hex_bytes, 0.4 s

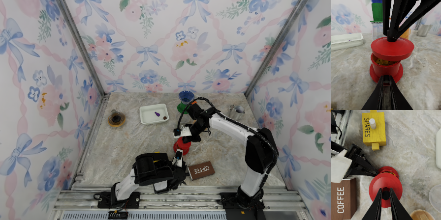R 115 768 398, -45 89 -11, -23 1 97, 17. L 90 848 349, 27 21 94, 96 -1 -28, 13. Camera 879, 1 78 63, 100 -1 0

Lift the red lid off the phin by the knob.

5617F26AB7657F893BFFF800800800800800800FFF
